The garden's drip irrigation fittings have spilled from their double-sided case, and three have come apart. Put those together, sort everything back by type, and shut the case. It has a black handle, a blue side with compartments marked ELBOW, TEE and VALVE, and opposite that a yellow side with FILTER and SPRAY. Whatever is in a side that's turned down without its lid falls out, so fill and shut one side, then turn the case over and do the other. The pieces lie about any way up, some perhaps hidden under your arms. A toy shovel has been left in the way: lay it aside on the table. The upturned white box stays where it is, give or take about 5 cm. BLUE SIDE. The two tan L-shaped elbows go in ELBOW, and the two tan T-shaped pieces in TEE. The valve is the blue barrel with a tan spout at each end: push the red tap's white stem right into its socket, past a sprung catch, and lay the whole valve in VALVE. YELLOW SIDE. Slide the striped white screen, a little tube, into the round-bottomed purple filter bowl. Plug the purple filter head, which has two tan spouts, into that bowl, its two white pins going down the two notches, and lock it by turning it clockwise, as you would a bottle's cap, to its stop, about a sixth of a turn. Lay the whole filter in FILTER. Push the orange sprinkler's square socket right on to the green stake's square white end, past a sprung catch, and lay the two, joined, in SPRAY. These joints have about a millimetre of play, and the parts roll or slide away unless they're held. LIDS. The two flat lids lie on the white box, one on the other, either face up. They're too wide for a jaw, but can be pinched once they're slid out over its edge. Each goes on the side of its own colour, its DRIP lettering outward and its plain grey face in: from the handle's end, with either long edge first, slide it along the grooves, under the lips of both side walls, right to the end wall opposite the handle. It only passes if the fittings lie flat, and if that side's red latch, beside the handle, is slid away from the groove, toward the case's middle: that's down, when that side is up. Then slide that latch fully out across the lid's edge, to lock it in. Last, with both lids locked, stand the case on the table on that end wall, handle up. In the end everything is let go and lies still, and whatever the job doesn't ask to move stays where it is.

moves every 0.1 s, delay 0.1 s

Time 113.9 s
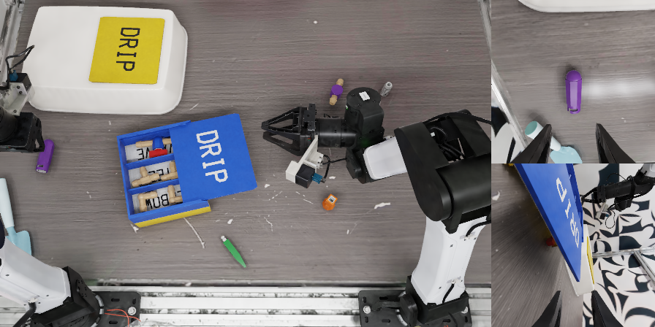C571 R507690335401513510490404525030 L391695327500600500600500494048

R513515484449519473500
R511520480447520470500
R510514479449520467500
R512510476450520464500
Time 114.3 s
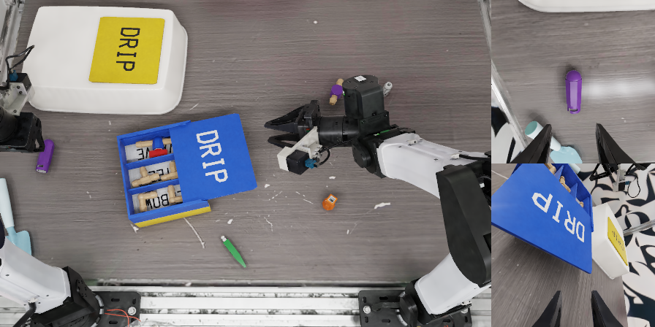C571 R509689333409539515479427565030 L391695327500600500600500494048

R514509473451520460500
R517508469452520456500
R513508472457517456500
R509512477461514457500
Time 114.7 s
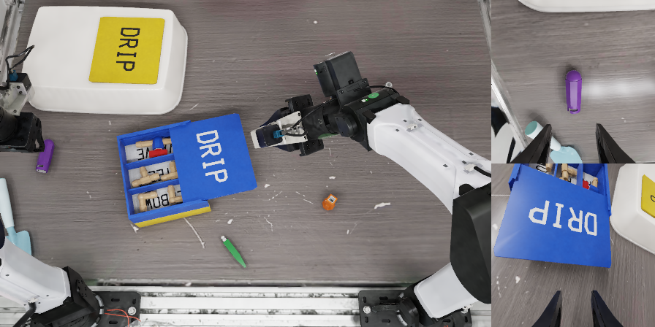C571 R507686330429570506475466591030 L391695327500600500600500494048

R502524488474509470500
R498530496486505483500
R501531495493502492500
R500527498497500497500
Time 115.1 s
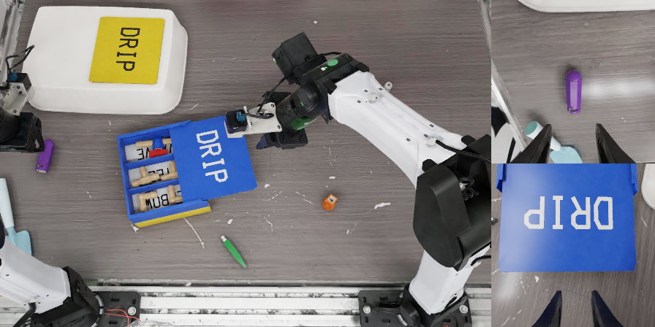C571 R504691329448585493477494597030 L391695327500600500600500494048

R501521496498499498500
R503519494497499497500
R503513494498499498500
R502509494
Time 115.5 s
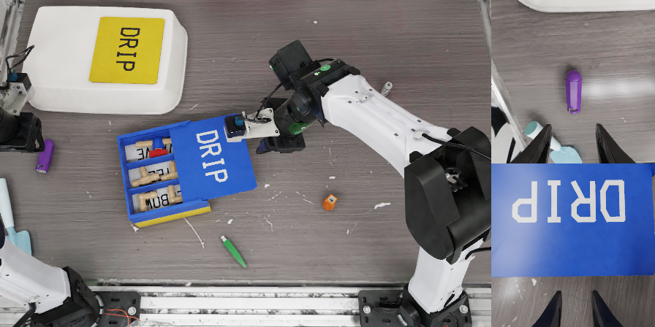C571 R504696329450586492478496597030 L391695327500600500600500494048

R502507495
R502504496
R502504496
R502504496
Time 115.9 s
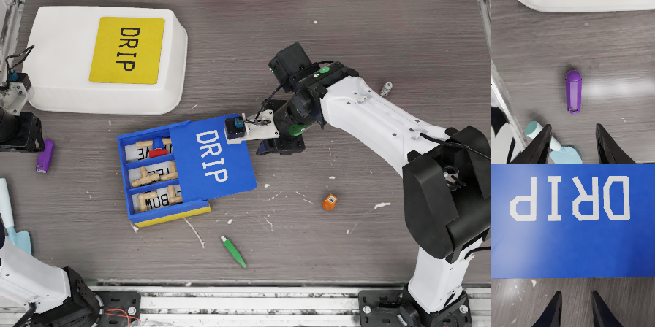C571 R504697329450586492478496597030 L391695327500600500600500494048

R502504496
R502503497
R502502497
R501502498
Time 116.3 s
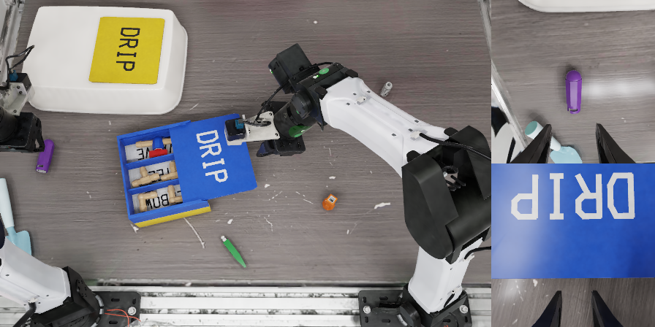C571 R504698328450586491477497597030 L391695327500600500600500494048

R501501498
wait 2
R495501498499500501470
R488501498499501503470
R481501496498501503488
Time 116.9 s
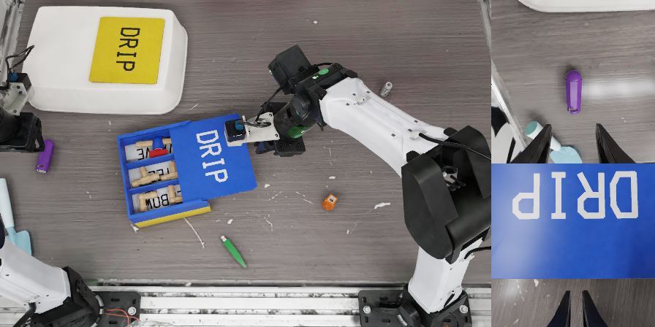C571 R504698328451587491477498597006 L391695327500600500600500494048

R476500495498502504500
R473497496499502503500
R471492498500503503500
R468489500501503504500
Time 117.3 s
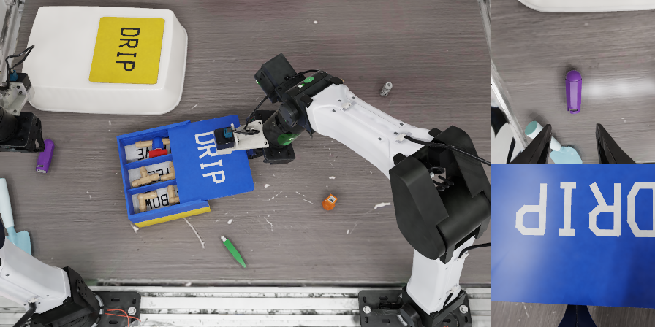C571 R499701324452587487476501597000 L391695327500600500600500494048

R465486503502503504500
R460487503502503504500
R458489502502503504500
R461491501502503504500
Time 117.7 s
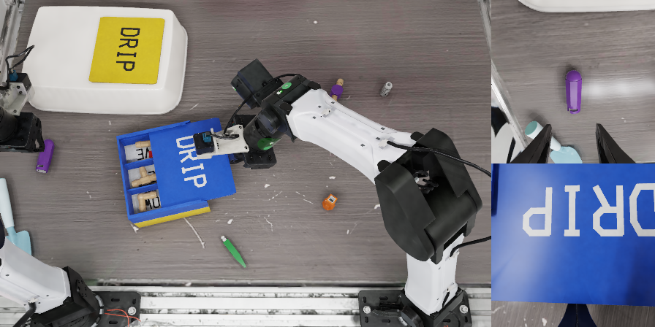C571 R489699321452586487476502597000 L391695327500600500600500494048

R465491502502502504500
R470491504503502504500
R473490506503502504500
R477490506503502504500
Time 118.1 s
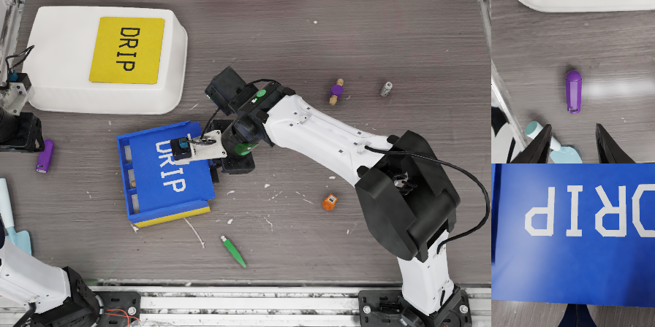C571 R480700319452586486475502597000 L391695327500600500600500494048

R479490506503502504500
R485490507503501504500
R490490507503500504500
R502488508503501504500
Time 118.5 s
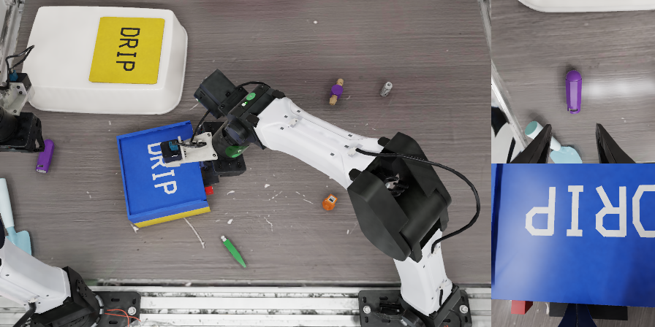C571 R477699318451586486475502597000 L391695327500600500600500494048

R512486508503501505500
R515483496503502504500
R515476485503503505500
R512474478504502504500
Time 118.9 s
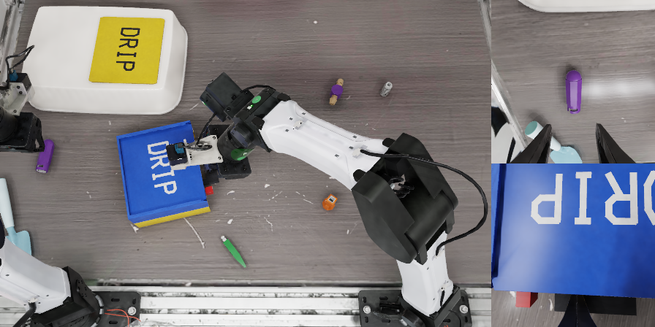C571 R481700316452586485475503597000 L391695327500600500600500494048

R508473478504502505500
R501474484505501506500
R498477489504501506500
R496481498504501505500
